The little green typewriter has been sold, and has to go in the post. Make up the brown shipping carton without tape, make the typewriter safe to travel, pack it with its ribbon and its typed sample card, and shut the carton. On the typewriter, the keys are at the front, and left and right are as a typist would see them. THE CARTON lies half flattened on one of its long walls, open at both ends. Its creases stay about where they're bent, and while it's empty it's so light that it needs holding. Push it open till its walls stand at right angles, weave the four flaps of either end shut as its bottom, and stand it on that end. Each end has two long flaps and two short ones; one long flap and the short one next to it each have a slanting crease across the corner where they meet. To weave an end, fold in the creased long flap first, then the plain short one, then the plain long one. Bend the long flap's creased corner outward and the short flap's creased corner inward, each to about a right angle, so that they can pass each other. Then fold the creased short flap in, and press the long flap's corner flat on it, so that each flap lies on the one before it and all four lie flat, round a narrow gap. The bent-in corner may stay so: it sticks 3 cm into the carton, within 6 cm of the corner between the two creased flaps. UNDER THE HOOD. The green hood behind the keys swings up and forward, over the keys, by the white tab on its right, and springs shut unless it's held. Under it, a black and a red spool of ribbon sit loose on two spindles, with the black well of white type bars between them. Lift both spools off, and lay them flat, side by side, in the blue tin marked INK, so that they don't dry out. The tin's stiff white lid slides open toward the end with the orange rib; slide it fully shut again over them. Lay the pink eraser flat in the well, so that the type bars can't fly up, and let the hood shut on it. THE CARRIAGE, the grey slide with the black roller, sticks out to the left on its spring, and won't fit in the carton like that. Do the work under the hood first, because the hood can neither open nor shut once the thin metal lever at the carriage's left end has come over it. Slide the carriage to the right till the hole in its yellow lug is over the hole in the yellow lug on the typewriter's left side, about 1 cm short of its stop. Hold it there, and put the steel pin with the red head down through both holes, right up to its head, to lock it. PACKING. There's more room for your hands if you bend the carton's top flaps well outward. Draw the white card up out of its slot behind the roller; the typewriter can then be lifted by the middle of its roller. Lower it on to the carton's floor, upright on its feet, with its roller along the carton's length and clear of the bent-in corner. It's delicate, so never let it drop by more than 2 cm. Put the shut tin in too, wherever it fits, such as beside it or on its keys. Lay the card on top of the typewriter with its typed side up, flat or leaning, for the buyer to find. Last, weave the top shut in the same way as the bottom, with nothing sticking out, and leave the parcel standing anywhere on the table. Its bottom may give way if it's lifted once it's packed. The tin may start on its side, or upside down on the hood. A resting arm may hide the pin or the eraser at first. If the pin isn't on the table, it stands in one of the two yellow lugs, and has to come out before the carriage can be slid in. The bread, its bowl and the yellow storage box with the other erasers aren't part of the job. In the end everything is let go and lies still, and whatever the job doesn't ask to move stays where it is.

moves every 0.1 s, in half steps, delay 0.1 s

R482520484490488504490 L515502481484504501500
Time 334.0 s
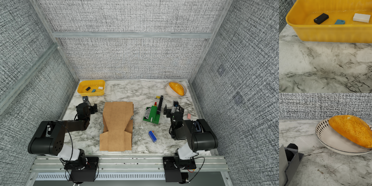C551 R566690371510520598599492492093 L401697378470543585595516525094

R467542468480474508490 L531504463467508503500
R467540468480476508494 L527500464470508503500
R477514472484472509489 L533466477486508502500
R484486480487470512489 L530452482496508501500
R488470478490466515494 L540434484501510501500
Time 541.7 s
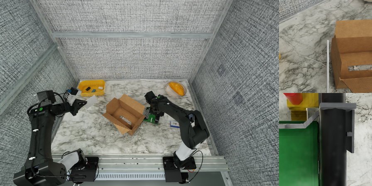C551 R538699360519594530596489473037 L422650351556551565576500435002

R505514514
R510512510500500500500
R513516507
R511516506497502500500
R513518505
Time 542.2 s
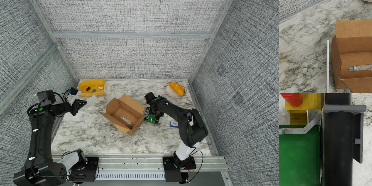C551 R538702360519594530596489473037 L422650351556551565576500435002

R511514503
R508510503
R507506504
R508506503
R507504502
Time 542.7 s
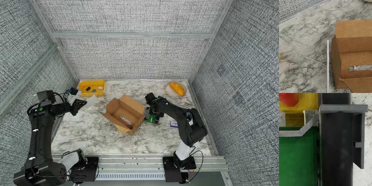C551 R539704361519593530595489472037 L422650351556551565576500435002

R508506500
R508506500
R507504499
R506504497
R503504494
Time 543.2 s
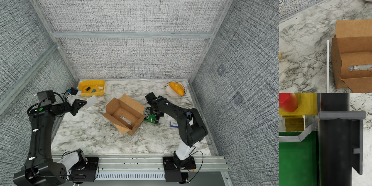C551 R539704362519593531595490472037 L422650351556551565576500435002

R502504496
R502504496
R502504496
R502504496
R502504496
R502504496
R502504496
R502504496
R502504496
R502504496496500498474
R502504496496500498474
R500502497497500500485
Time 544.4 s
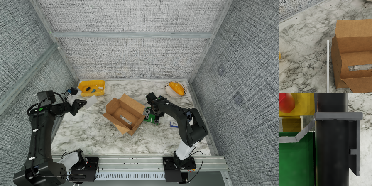C551 R540704362519593530595489472025 L422651351556551565576500435002

R497502497497500500487
R497502497497500500487
R497502497497500500487
R499496496
R500488494
R499478496
R497468497
R499468499
R499470499
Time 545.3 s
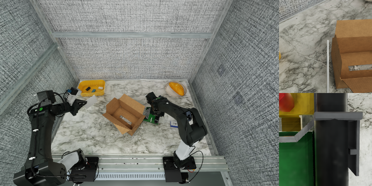C551 R540703361519594528595489471025 L422650351556551565576500435002

R500470500
R500470503
R500470503
R500470503
R500472506506498497490
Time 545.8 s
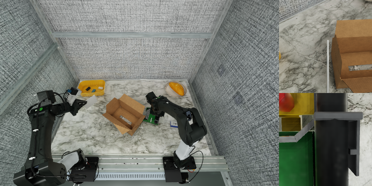C551 R540703360519595525595488472025 L422650351556551565576500435002

R498474510508498500490
R498476513511500500490
R498478516511500500490
R498478516511500500490
R500480517511500500490
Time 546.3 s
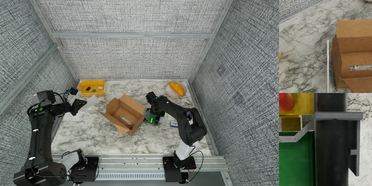C551 R540703359520595523595486473025 L422650351556551565576500435002

R498480518513502502490
R498482518511502503490
R495486521511502503490
R494490520511502503490
R492492518508502503490
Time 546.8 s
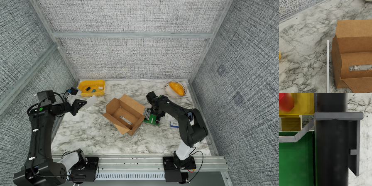C551 R541701359521595525595486473025 L422650351556551565576500435002

R494494514507502502490
R497496508
R498500504
hold
hold
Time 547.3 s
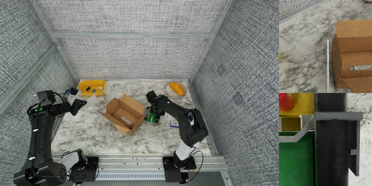C551 R540700361520594528595488472025 L422650351556551565576500435002

hold
hold
R513486490493496498490
R527470482487494495490
R537436484487494495490
R546410487490498498490
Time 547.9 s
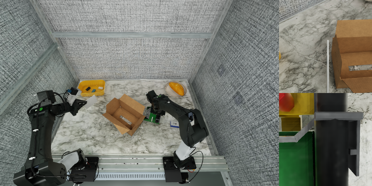C551 R542697360521594526595486473025 L422650351556551565576500435002

R539392488494500500490
R527388485496498501490
R513398479493496498490
R508408476489494497490
R499412476487492495490
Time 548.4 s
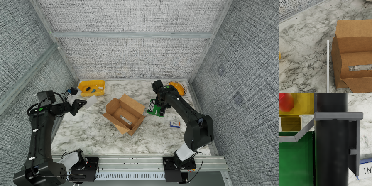C551 R546673363520593531595489471025 L422650351556551565576500435002

R492412477487488495490
R476428492493482498490
R462452506497478500490
R437488515496466498490
R420508520494456497490
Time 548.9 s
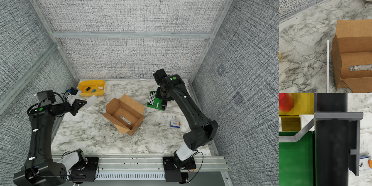C551 R543653362516591539597492477025 L422650351556551565576500435002

R406520520494448497490
R396522518494444500490
R389518519496442501490
R385516521498440504490
R381516522500438506490
